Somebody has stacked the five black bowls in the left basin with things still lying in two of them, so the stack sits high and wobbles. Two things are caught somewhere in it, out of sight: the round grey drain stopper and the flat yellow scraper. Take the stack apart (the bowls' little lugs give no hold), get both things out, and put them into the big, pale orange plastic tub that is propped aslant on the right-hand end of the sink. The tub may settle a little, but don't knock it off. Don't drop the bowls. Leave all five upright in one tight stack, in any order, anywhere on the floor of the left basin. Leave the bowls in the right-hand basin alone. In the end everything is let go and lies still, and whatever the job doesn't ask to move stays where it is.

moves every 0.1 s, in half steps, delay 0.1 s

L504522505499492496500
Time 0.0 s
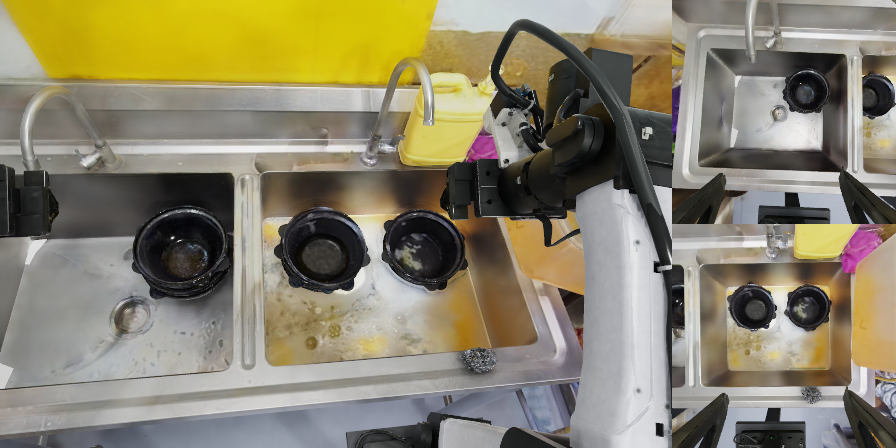C557 R559612333495590544600501509092 L420611317493587548599500514092

L507544509500486490500
L511576514501472482490
L519590515504462476490
L527608515505450471488
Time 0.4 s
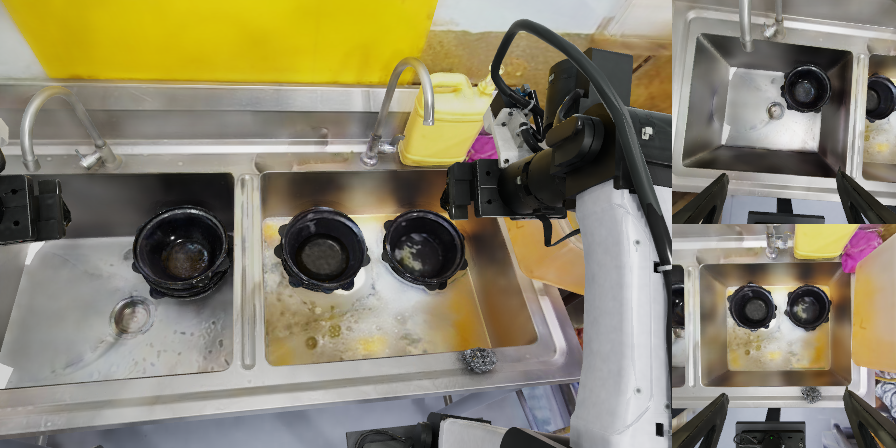C557 R559612333495590544600501509092 L420623319495589545598495522084

L528618519504442466492
L528626519502436460489
L526628518501434459492
L528630519500432457489
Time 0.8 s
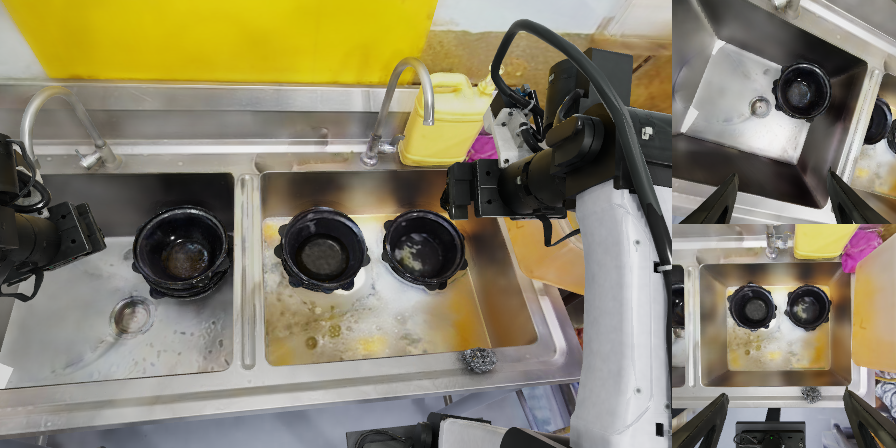C557 R559612333495590544600501509092 L424645323497589545587480546069

L530634522498432456492
L530642522496432455489
L530642519496434455492
L530640519496434455489
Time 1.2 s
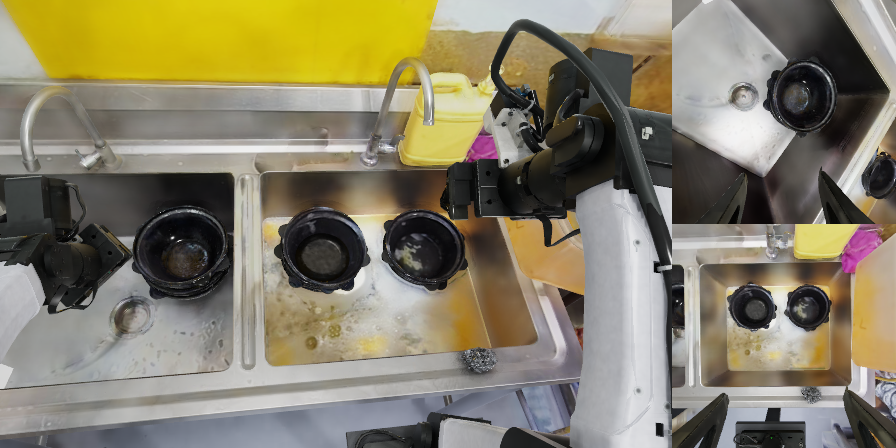C557 R559612333495590544600501509092 L428672328499589546559463572053

L532640518496436455492
L532626515495444458491
L531612511493450462494
L525580509495460468495
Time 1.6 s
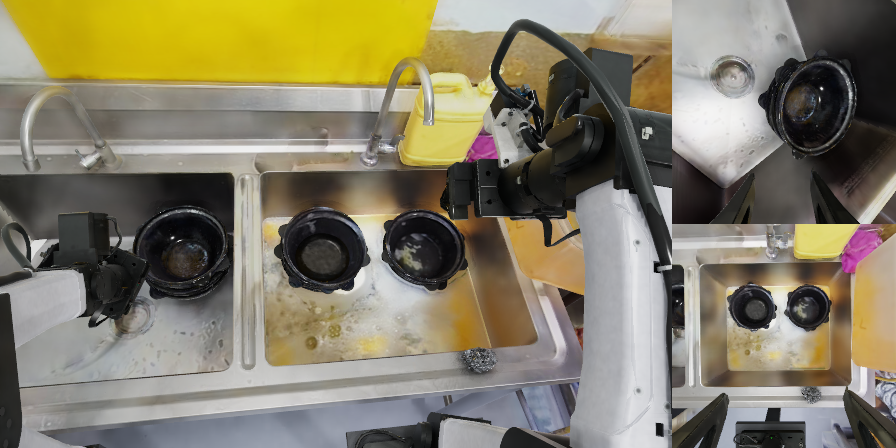C557 R559612333495590544600501509092 L432695332502589545528456585040

L522558508498468474500
L516530505499480483500
L514512505499490488500
L511502504499496493500
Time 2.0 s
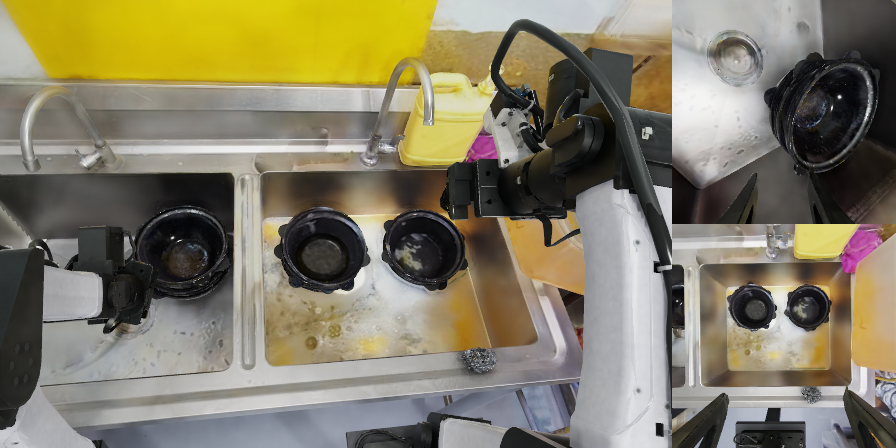C557 R559612333495590544600501509092 L434702332504590544513456589038

L509500505
L509500505
L509500505
L508498507
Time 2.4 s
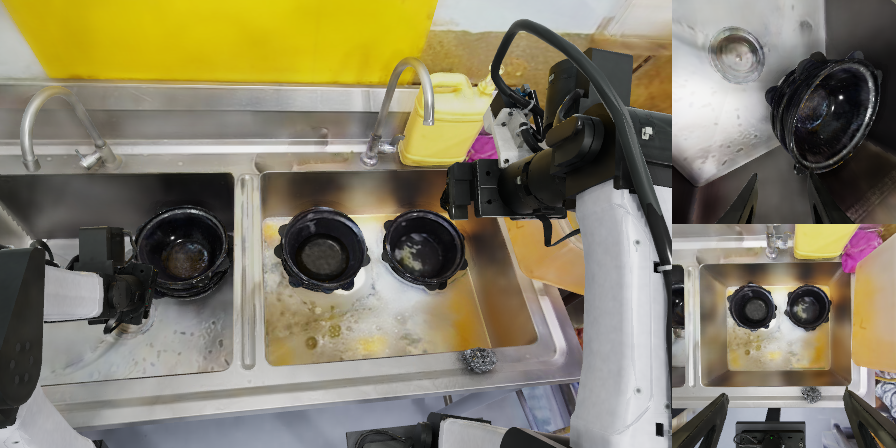C557 R559612333495590544600501509092 L434702332504590544512456589038

L505498506
L502496506
L501496507
L499496506
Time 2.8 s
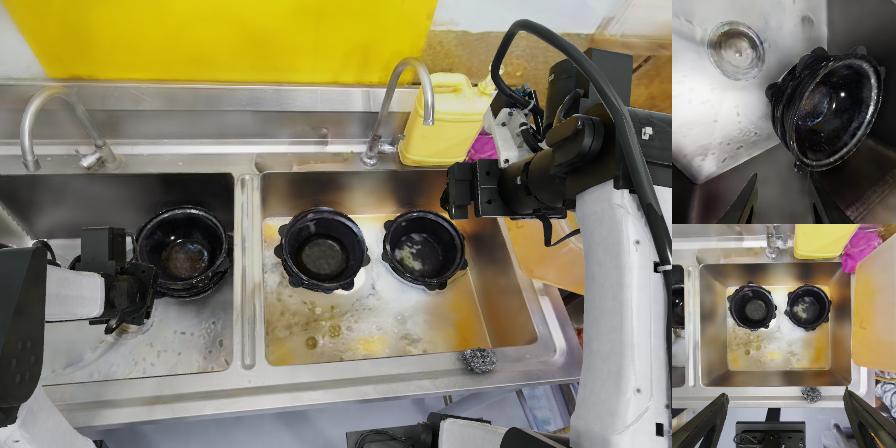C557 R559612333495590544600501509092 L435702332506590544511456589038

L498496507
L498496507
L499496506
L498496507
L499498506
L499498506
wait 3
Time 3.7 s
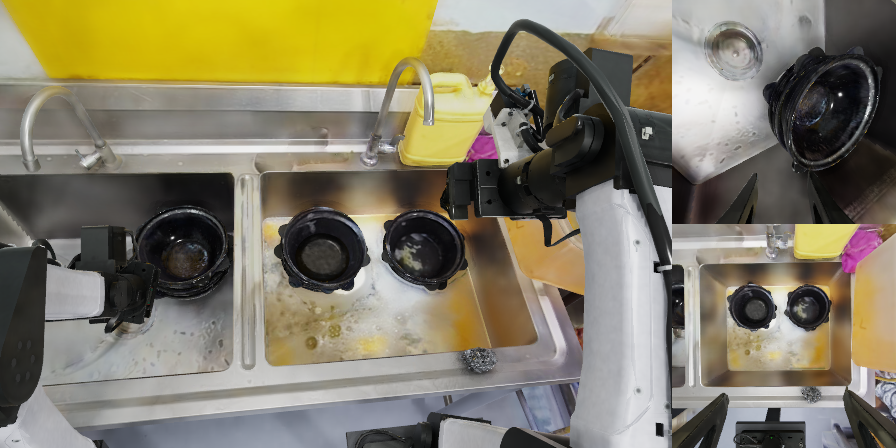C557 R559612333495590544600501509092 L435702333506590544511455589038

hold
L504516512502500499495
L510530525502500496495
L515544529499500493494
L517548528498500491500
L514546525498500491500
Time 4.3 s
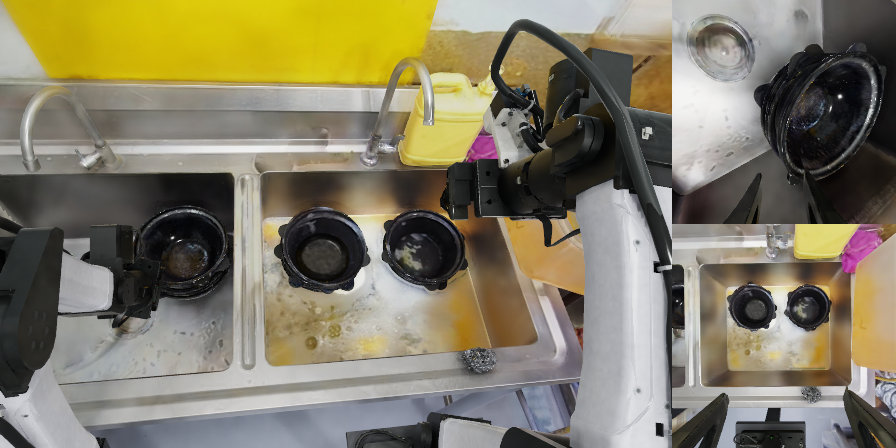C557 R559612333495590544600501509092 L436707337507589546511454588031

L512544519498498494500
L509538515
L508534514
L503522508
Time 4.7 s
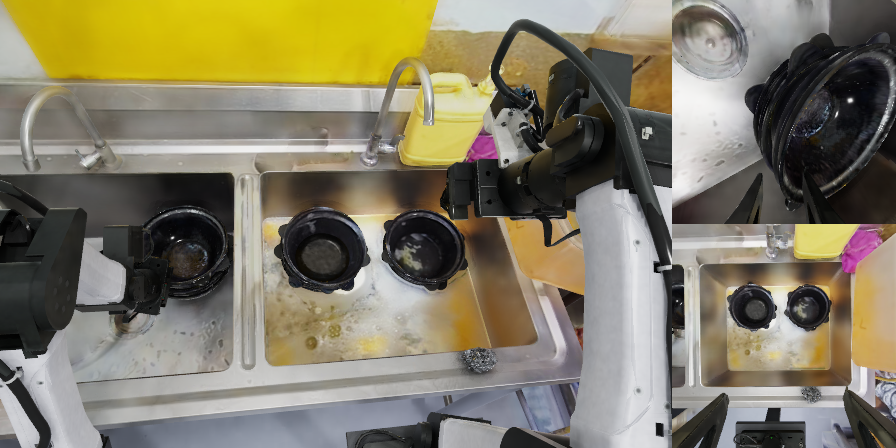C557 R559612333495590544600501509092 L438714342509589546510454588030

L501512502
L500504497
hold
hold
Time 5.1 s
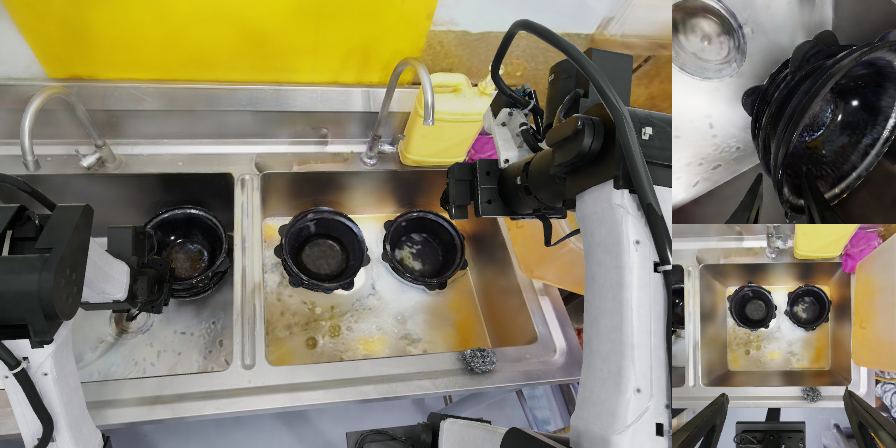C557 R559612333495590544600501509092 L438716342509589545509454588030

L500502497
L500502497
L500502497
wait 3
L500500497500500500469
L500500497500502500469
L500500497500502500490
L500500497500500500490
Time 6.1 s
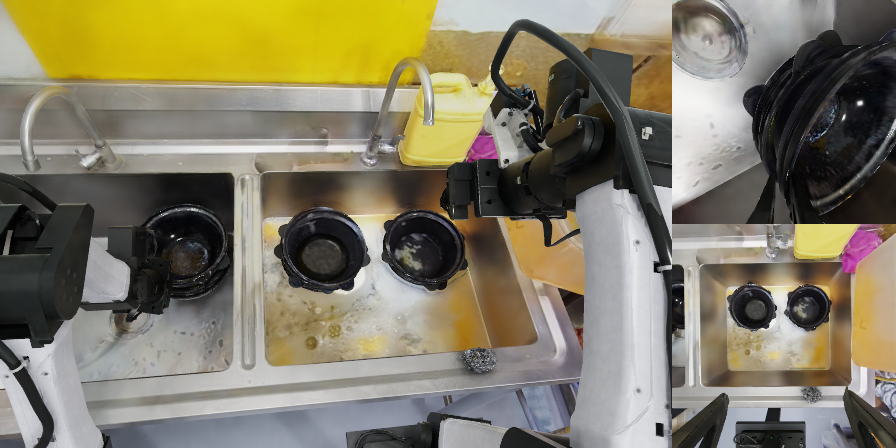C557 R559612333495590544600501509092 L438717342509589545509454588011

L500500497500500500490
L500500497
hold
L502488499
L502476499
L502450499501500504490
L501422502
L500400510506500508490
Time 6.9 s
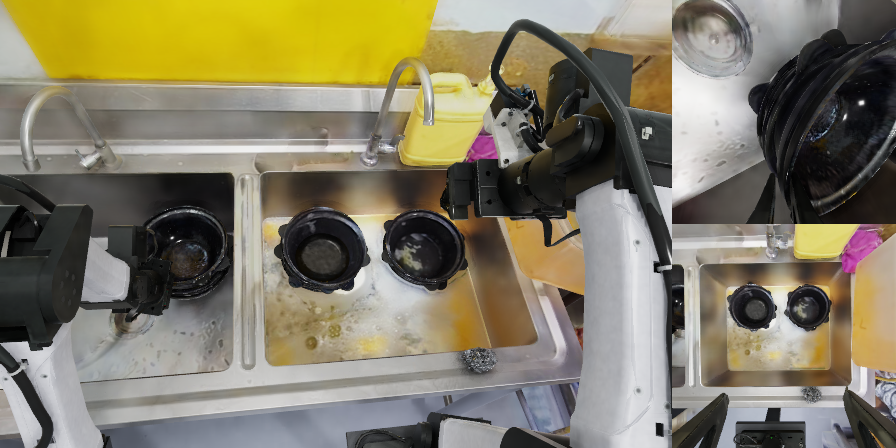C557 R559612333495590544600501509092 L439716340509591541509458590010

L500384526513500507490
L497386535519500508490
L496396541521500507490
L494416545522500506490
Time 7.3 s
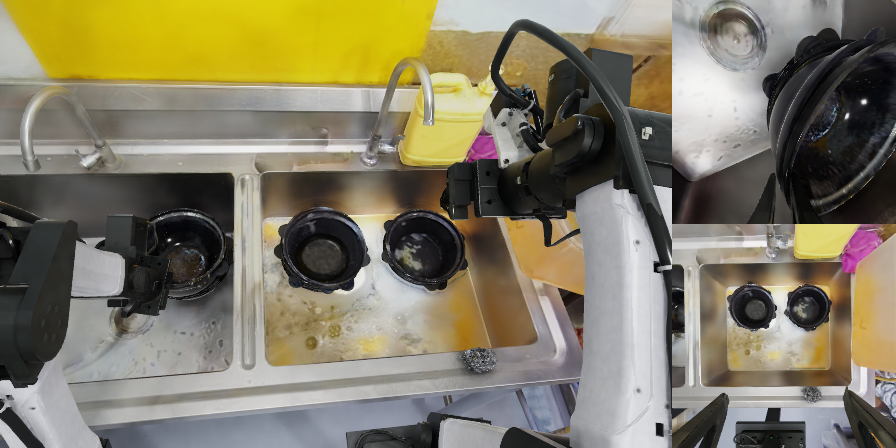C557 R559612333495590544600501509092 L439707336507593536511463592010

L494428548522500503490
L495434549522500503490
L495434549522500503490
L495434549522500503490
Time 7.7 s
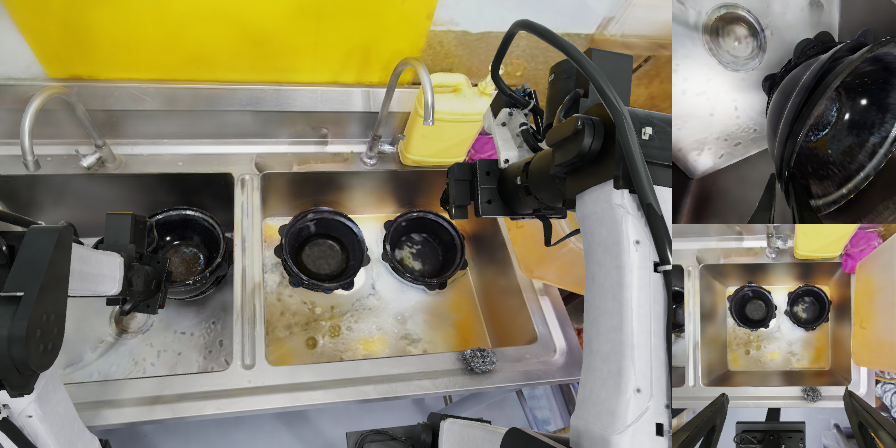C557 R559612333495590544600501509092 L439706336506593536511464592010

L495434549522500503490
L496438546521500501490
L495448542518500501491
L497462535514500502491
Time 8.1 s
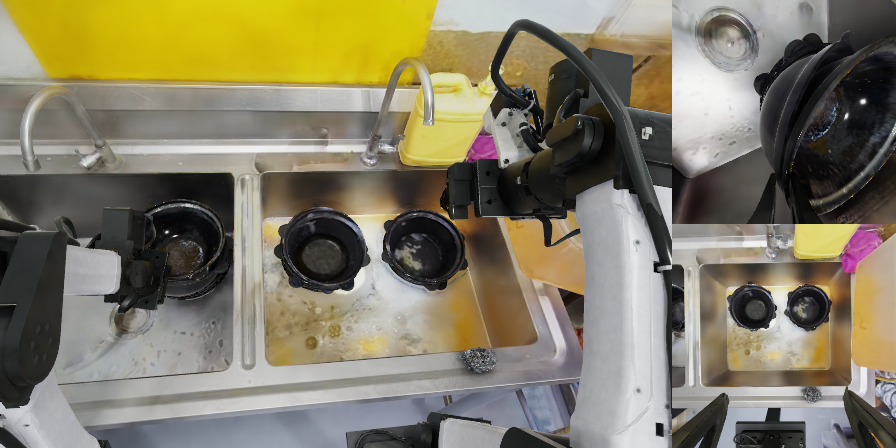C557 R559612333495590544600501509092 L439701338506592540511460591009

L497478522508500501492
L499494508
L500504497
L499508493
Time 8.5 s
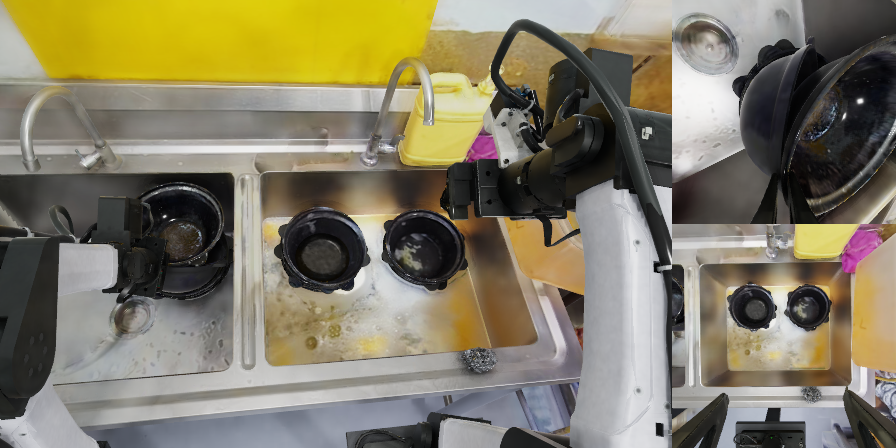C557 R559612333495590544600501509092 L439697343506589545511455588007

L499508493
L501508494
L499508493
L499508493
L501508494
L501508494
L501508494
L499518493
L499528493500500500493
L501540492
L501556484
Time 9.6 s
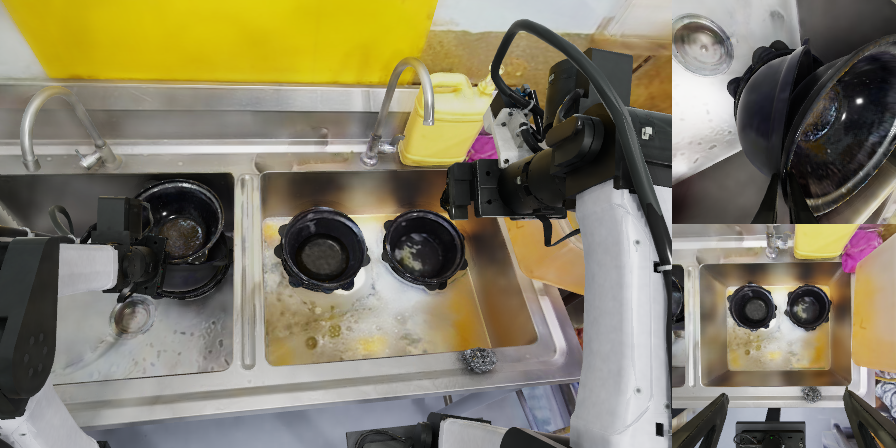C557 R559612333495590544600501509092 L439697344505588548511452587006

L499564483494500499494
L501570482494500499494
L502576480492500499494
L500500500500500500494
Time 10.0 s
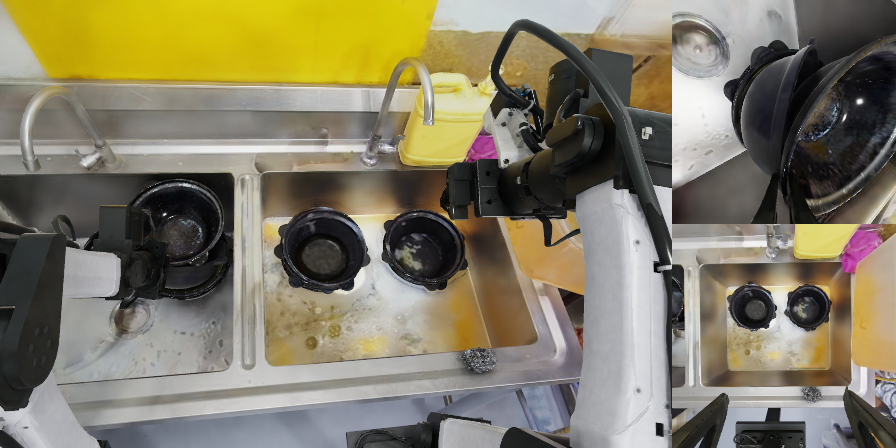C557 R559612333495590544600501509092 L439699344505586551511449585006

L500500500500500500494
L502486506
L501488504
L499488506
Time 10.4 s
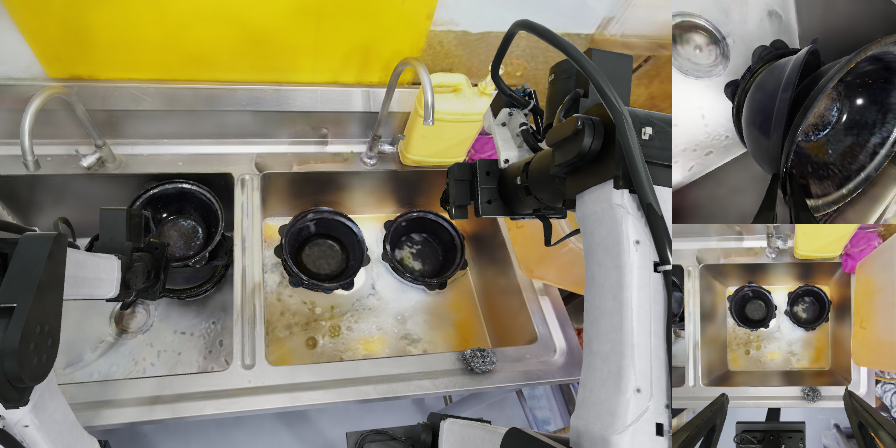C557 R559612333495590544600501509092 L439700344505586551511449585006

L498492501504500499494
L498496497510500500494
L498500491514500499494
L498506484513500497494
L498510478512500496494
L498516474509500495495
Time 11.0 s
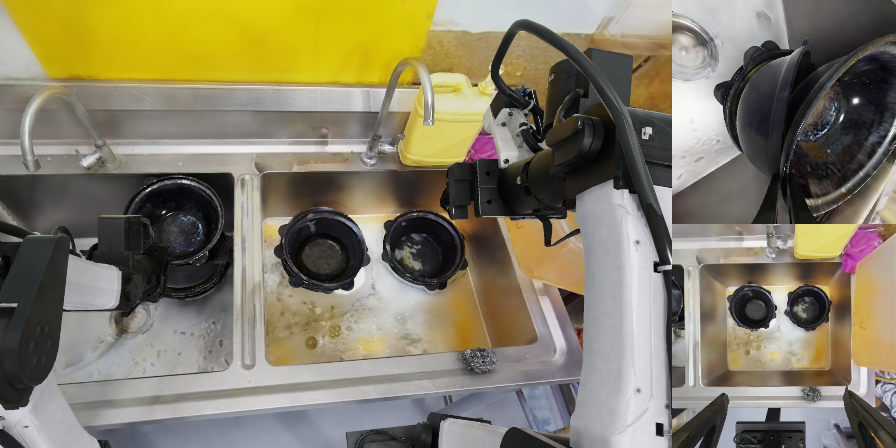C557 R559612333495590544600501509092 L439699345505581559512441580005

L497524467506500495495
L496532462505500496500
L497538467504500495500
L500548467502502493500
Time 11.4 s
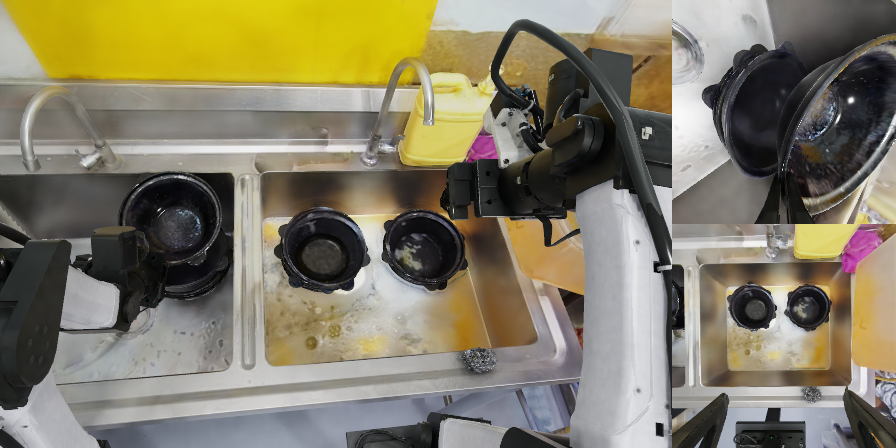C557 R559612333495590544600501509092 L438698345505573568511432573003

L502560463498502494498
L502566458495502494497
L504562459495502494498
L503558462498502494498
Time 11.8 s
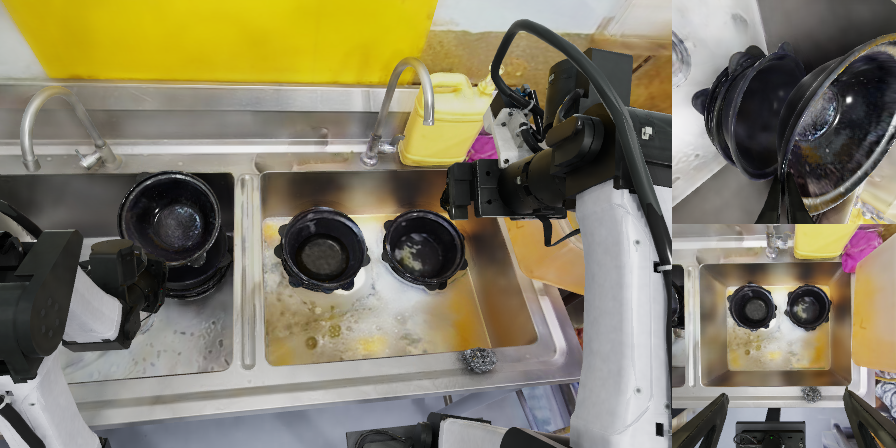C557 R559612333495590544600501509092 L438701345506568574511426567003

L503548465495502494498
L503542465489502493498
L503536465488500494498
L502532470489500496498
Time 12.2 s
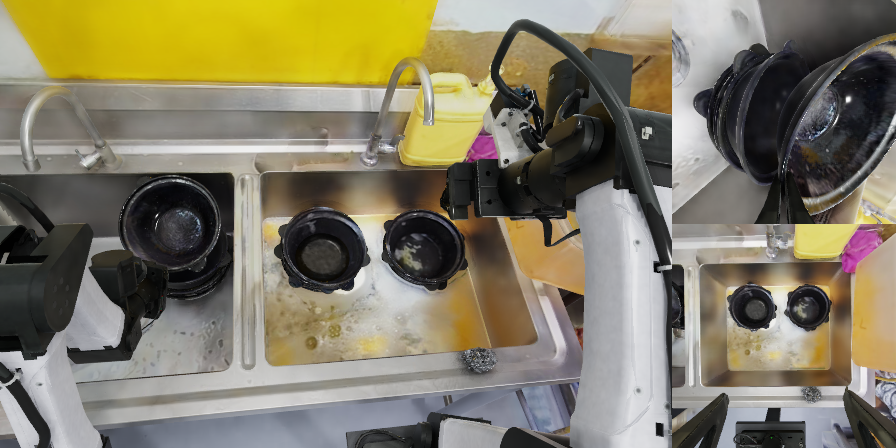C557 R559612333495590544600501509092 L438704344507565576511424564003

L502532470489500496498
L502532470489500496498
L502528473489500496498
L502516483495500496498
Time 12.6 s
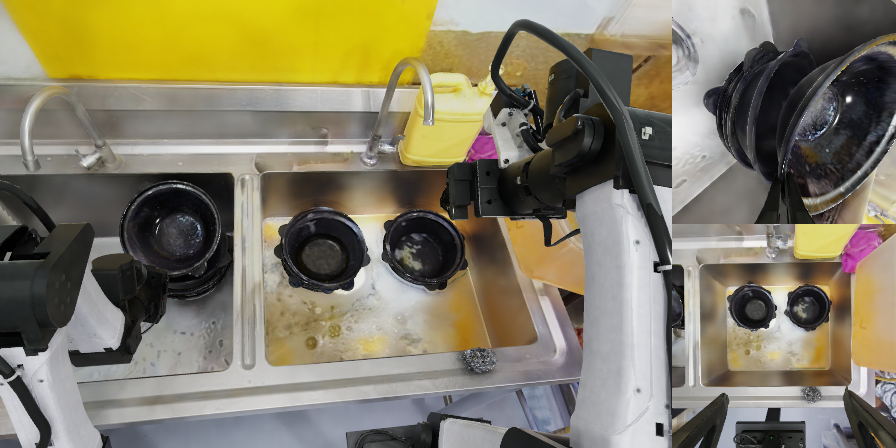C557 R559612333495590544600501509092 L438706342507567574510426567003

L502504496
hold
hold
hold
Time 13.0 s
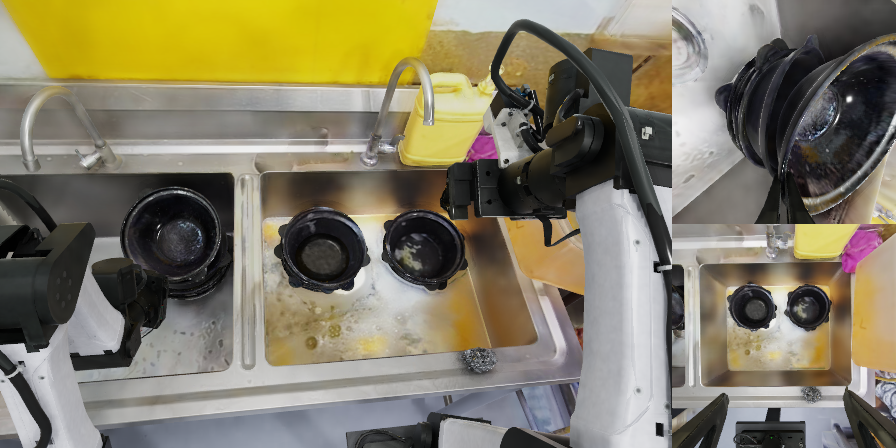C557 R559612333495590544600501509092 L438707340508568573509427568003

hold
L498508501498500501498
L498518501496500501498
L500524503494500502498
L499524508496500501498
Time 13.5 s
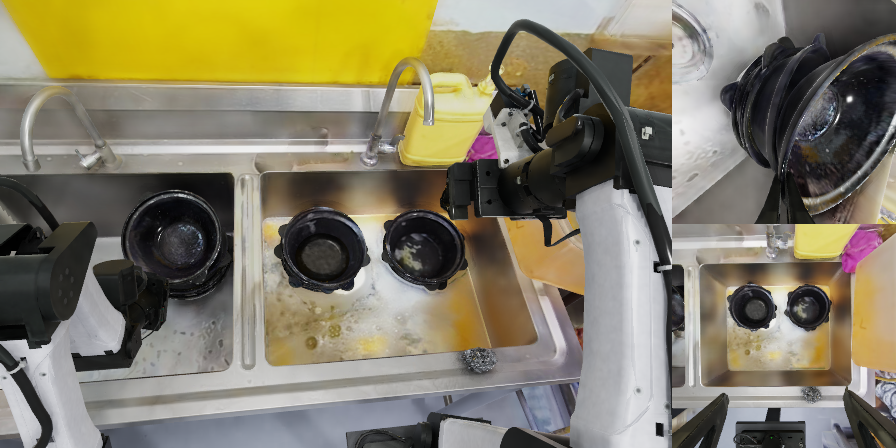C557 R559612333495590544600501509092 L438710339508570571509429569003

L498520517497500502498
L497518522
L497518522498500504498
L498520520
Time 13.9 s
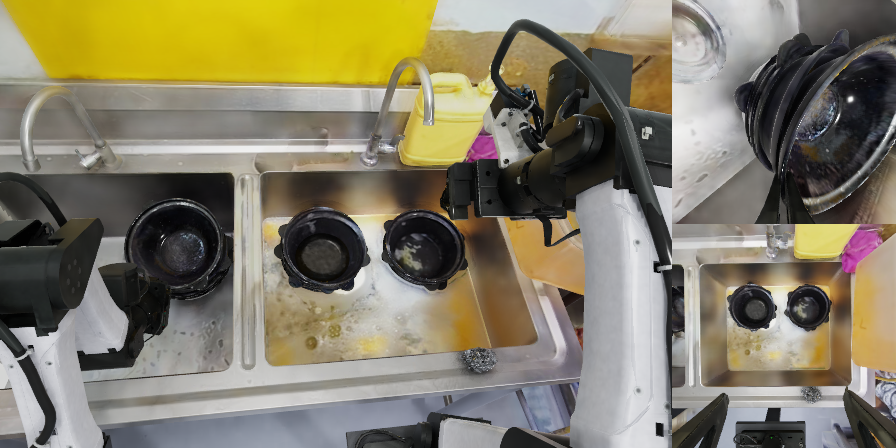C557 R559612333495590544600501509092 L439714338509573568509431572003

L496520518496500505498
L497522515496500505498
L497514515
L497508515
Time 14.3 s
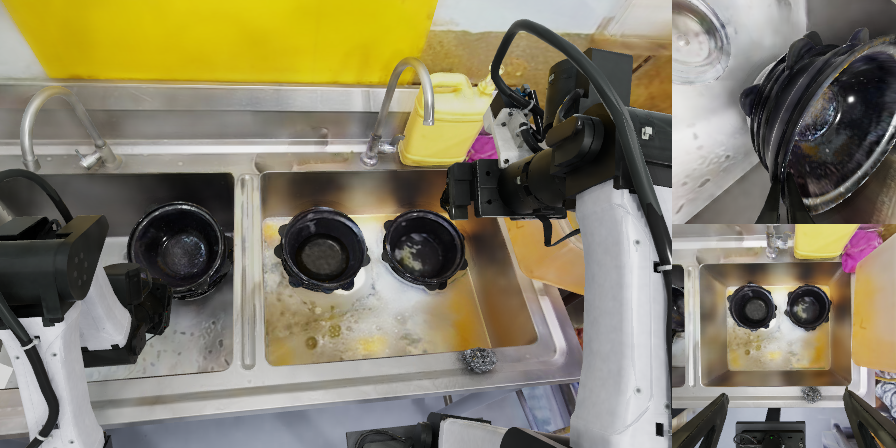C557 R559612333495590544600501509092 L438718339509574567508433574003

L497502512
L497502512
L497502512
L497502512
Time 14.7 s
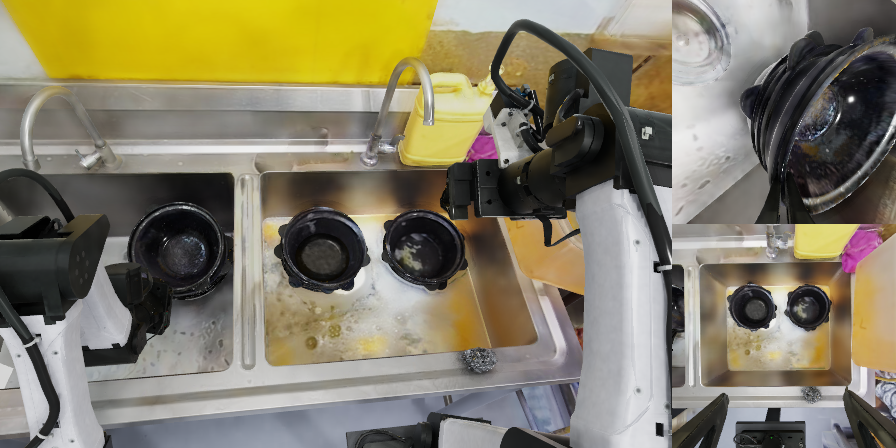C557 R559612333495590544600501509092 L438718339509574567508433574003

L497500510
L498498507
L498500504
hold
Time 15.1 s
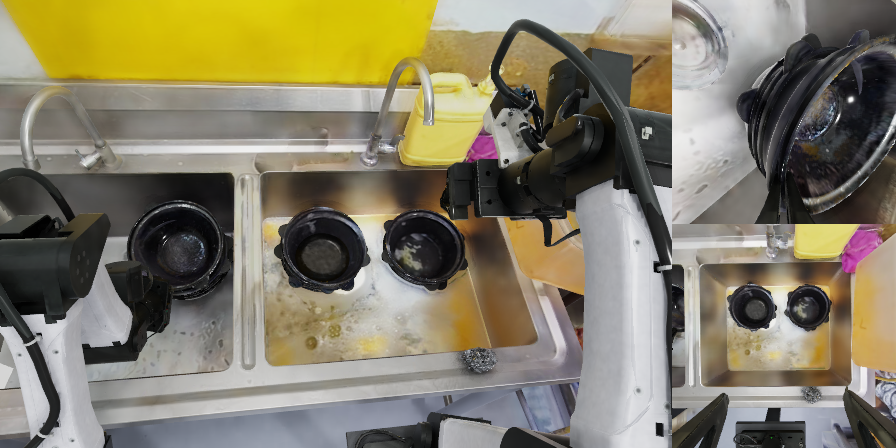C557 R559612333495590544600501509092 L438718340508574567509433573003

hold
L500498503494502502498
L500496503487502503498
L500494503482504504498
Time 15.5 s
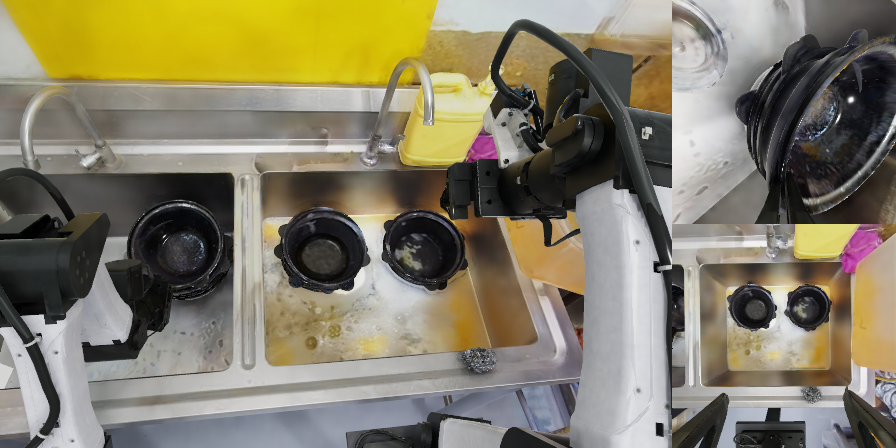C557 R559612333495590544600501509092 L438718341507575566510434574003

L500494497481506505498
L502496493478506504497
L501498489478506504498
L503500485476508506498
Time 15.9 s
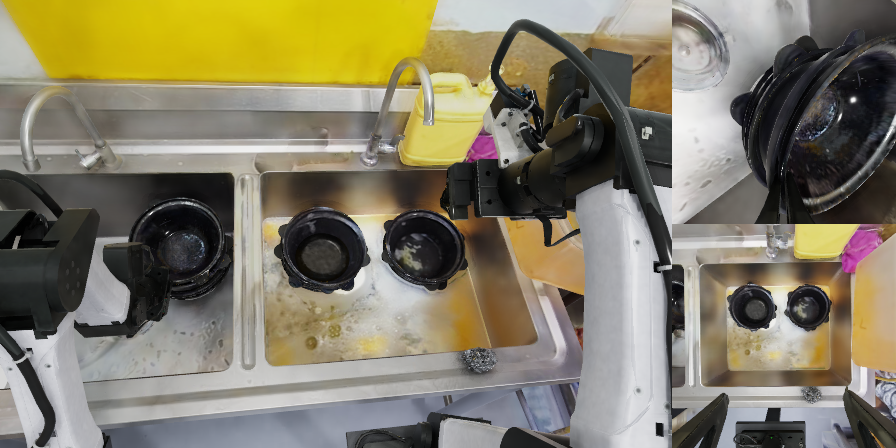C557 R559612333495590544600501509092 L437716344507582557513443581003

L502502480476508506498
L504504479476508506498
L506504478478506504498
L506506478484506502498
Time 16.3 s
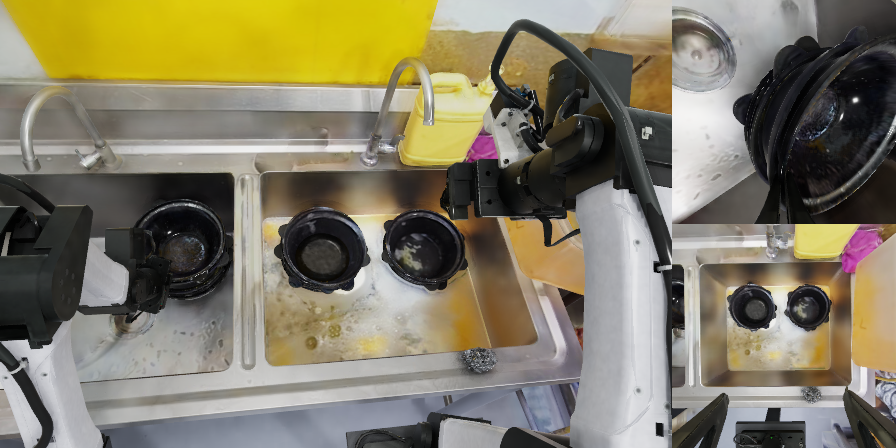C557 R559612333495590544600501509092 L437715344507587548517451586003

L506508478490504500497
L506508478493502501538
L506508478492502499538
L505512474492502499522
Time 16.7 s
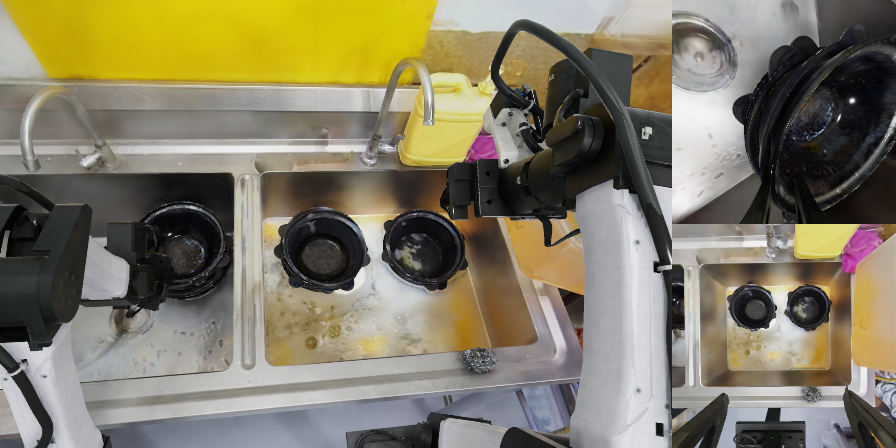C557 R559612333495590544600501509092 L437715344507588547519453586028

L501512472492498499500
L500512474492498499500
L500512474492498499500
L498510478494498499500
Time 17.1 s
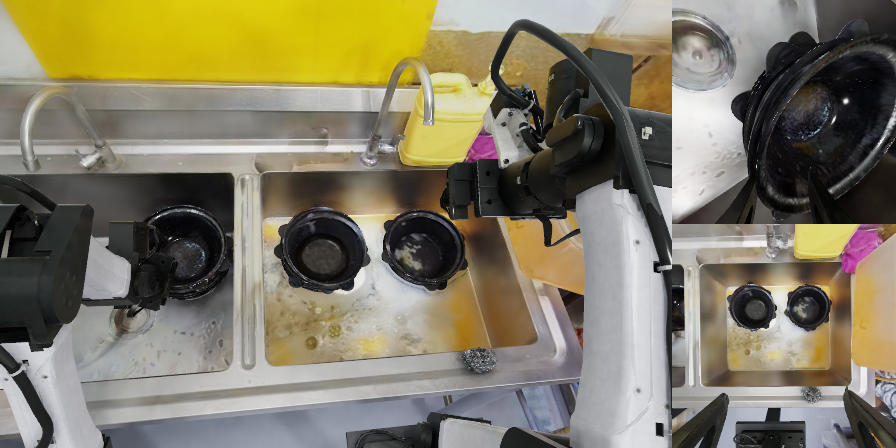C557 R559612333495590544600501509092 L438715344507589546520454586039

L499506486
L500508500500494497500
L501514504502490496500
L502520509504488495500
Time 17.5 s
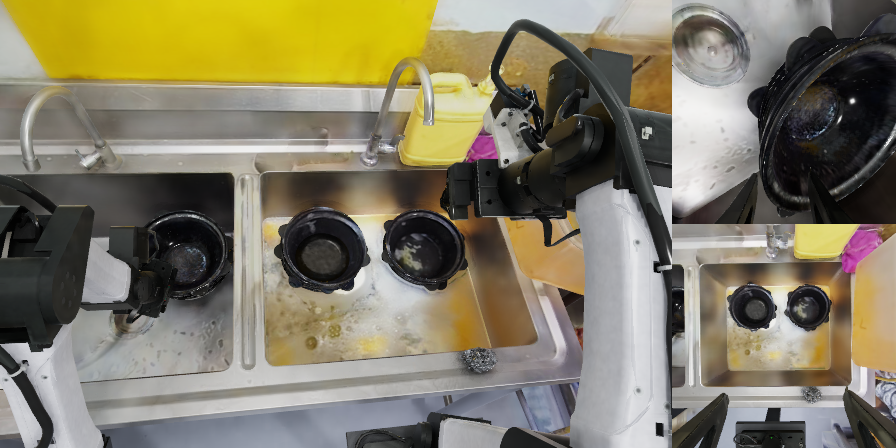C557 R559612333495590544600501509092 L438716340507590543519457588039

L502526509504486495500
L500524510502490496500
L500522510500494497500
L502518509
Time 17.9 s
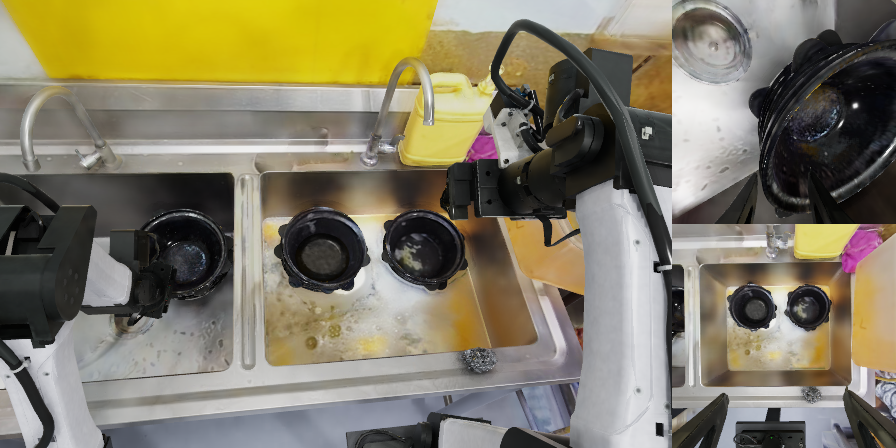C557 R559612333495590544600501509092 L438717341507589545513455588039

L500516510
L500516510
L502516509
L502514509
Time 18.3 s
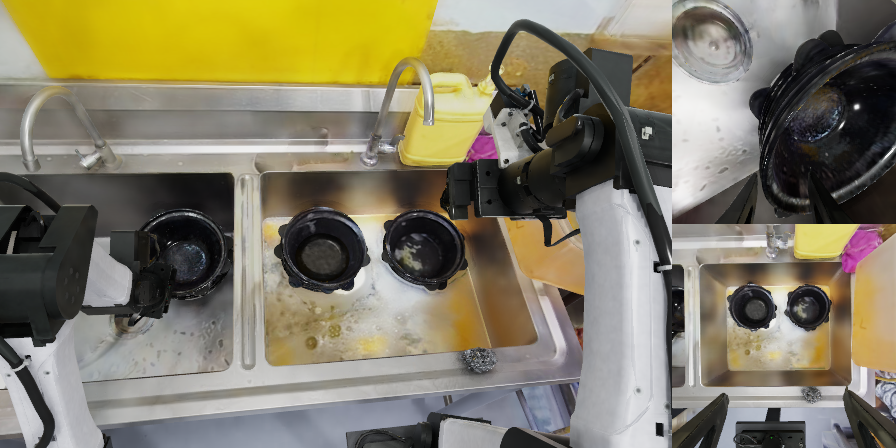C557 R559612333495590544600501509092 L438718341507589545512455588039

L499512508
L499512508
L499508508
L500506510
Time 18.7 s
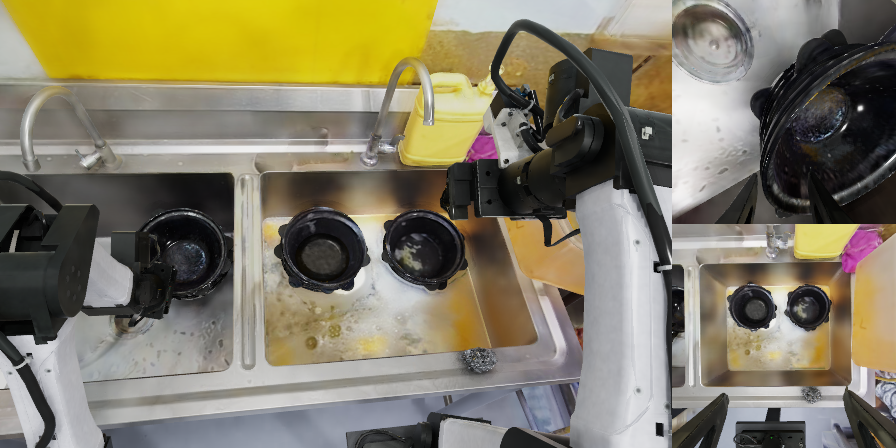C557 R559612333495590544600501509092 L438719341507589545511455589039

L499506508
L499506508
L500506510
L499504508
L499504508
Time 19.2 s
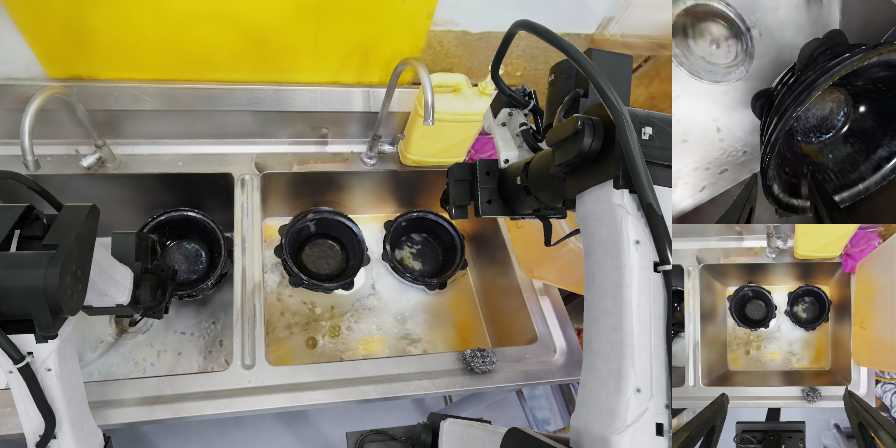C557 R559612333495590544600501509092 L438719341507589544511455589039

L499504508
L499504508
L499504508
L499502508
L499502508
L499502508
L499502508
L499502508
L494502505507506502500
L487502503510512503500
L483502498514520505500
L479502493515524503500
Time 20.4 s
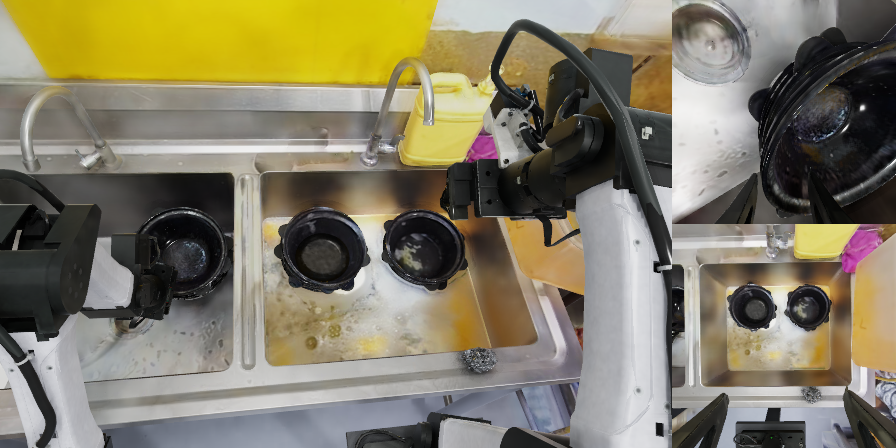C557 R559612333495590544600501509092 L438719341508588547514453587039

L475502491516524505500
L472502487515524506500
L480502478512528503500
L489500476513530500500
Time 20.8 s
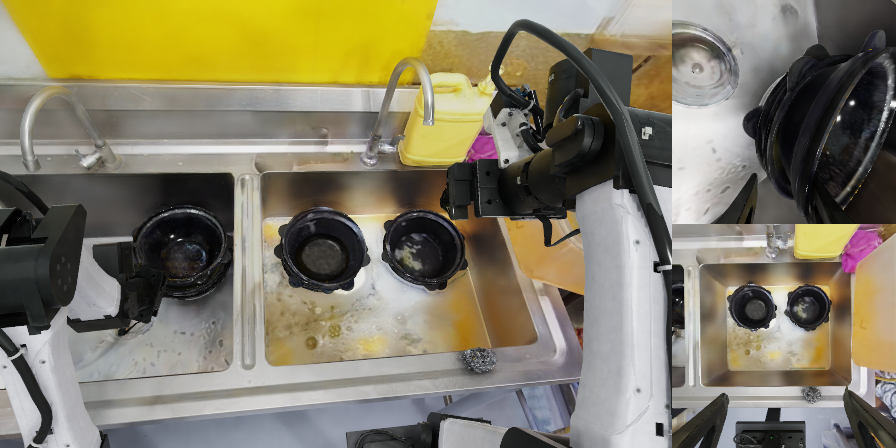C557 R559612333495590544600501509092 L433719342509583555523445580039

L493502478513530500500
L494506479511530501500
L497512487507528502500
L498518491504526502500
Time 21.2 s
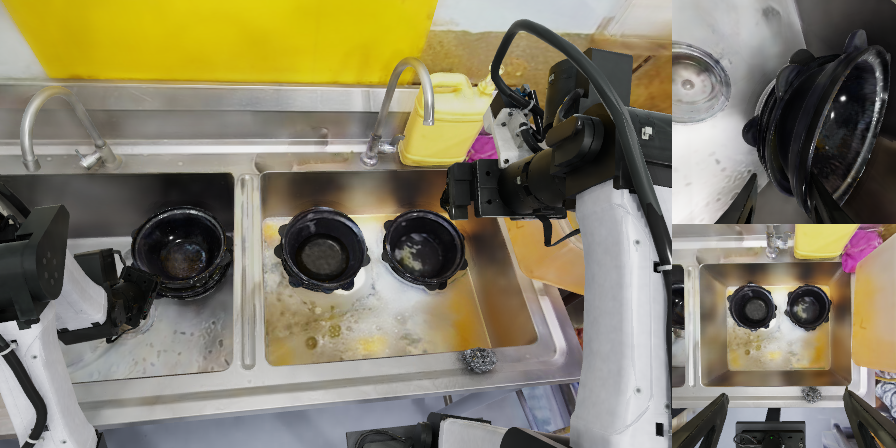C557 R559612333495590544600501509092 L431720341516579559532439572039

L497520500501522502500
L494518512502520503500
L496508511501514502500
L498502504503510500500
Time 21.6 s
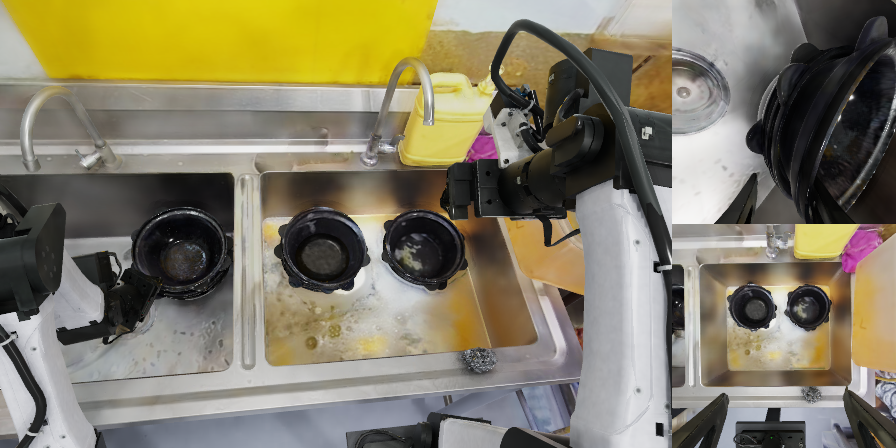C557 R559612333495590544600501509092 L430723342520579558540439569039

hold
hold
hold
hold
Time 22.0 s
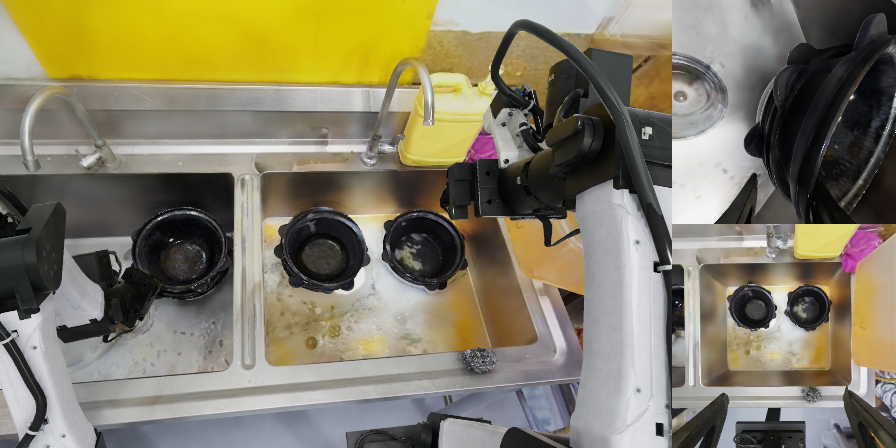C557 R559612333495590544600501509092 L430723342521579558542439568039

hold
hold
hold
hold
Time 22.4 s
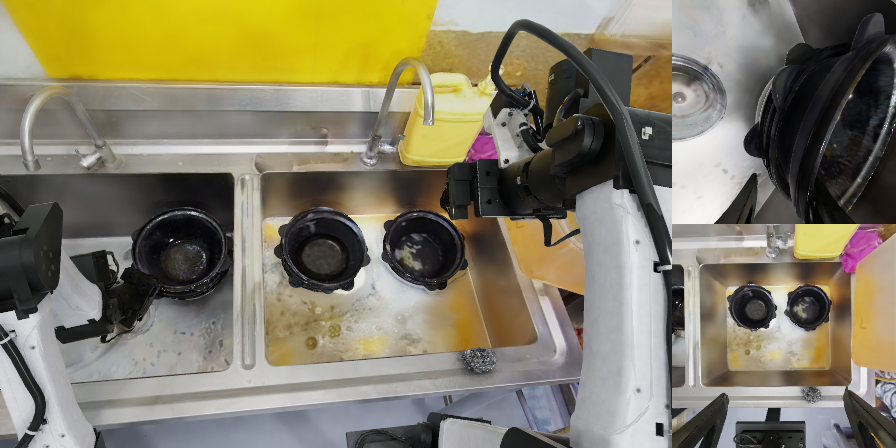C557 R559612333495590544600501509092 L430723342522578558542438566039

hold
hold
L501498502492498499495
L501496504486498498495
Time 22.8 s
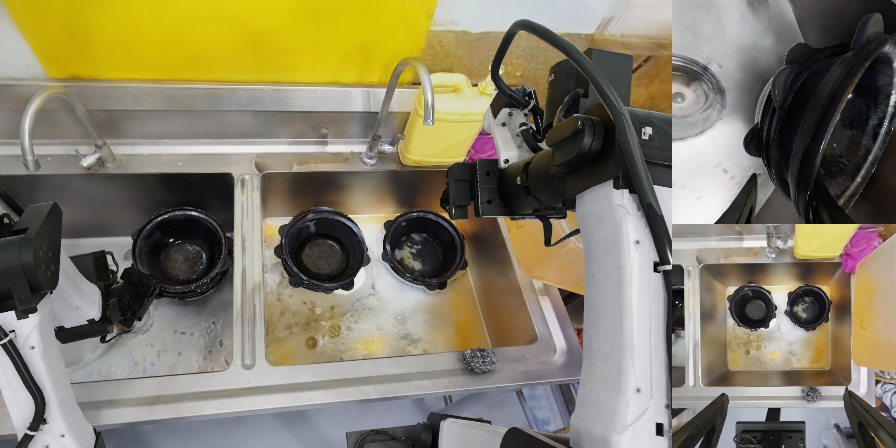C557 R559612333495590544600501509092 L430723342523578558542439567038

L498488514487498500500
L495476526492498503500
L496470531492498503500
L496466534494498505500
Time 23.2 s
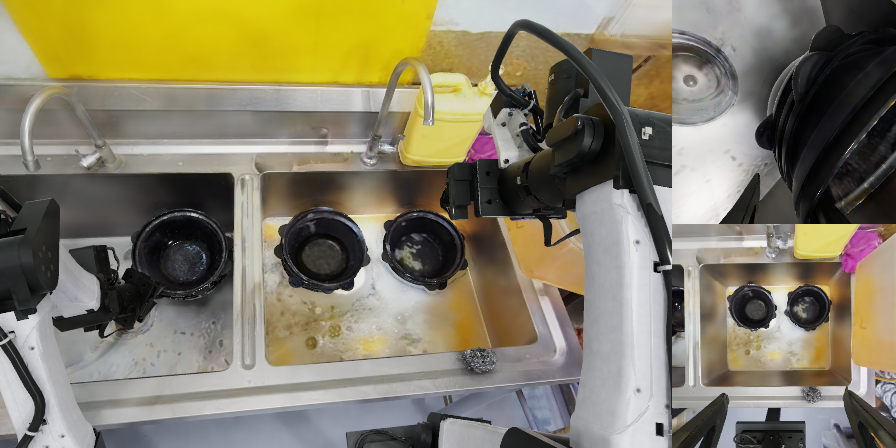C557 R559613333495590544600501509092 L431725340526584548540446574035

L494464538495496506500
L494464538498496507500
L494466538502496509500
L496470534506498508500
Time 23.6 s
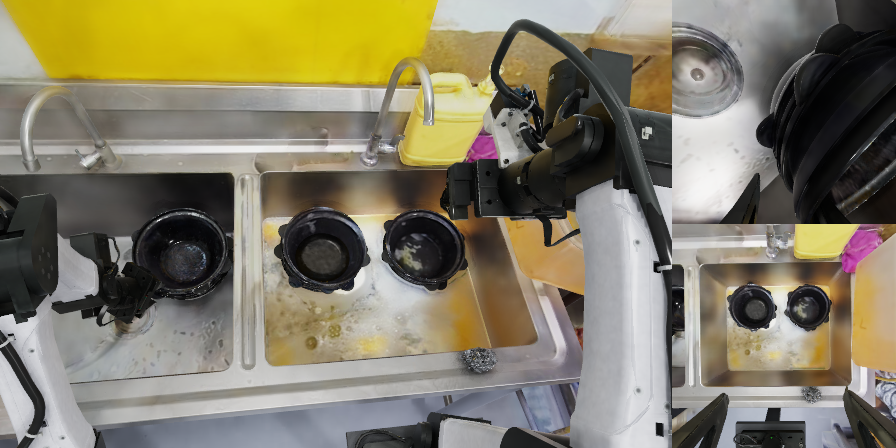C557 R559613333495590544600501509092 L431724341527587540539452578035

L495470529508498507500
L498472527508498507500
L498472527508498507500
L498474524506498505500
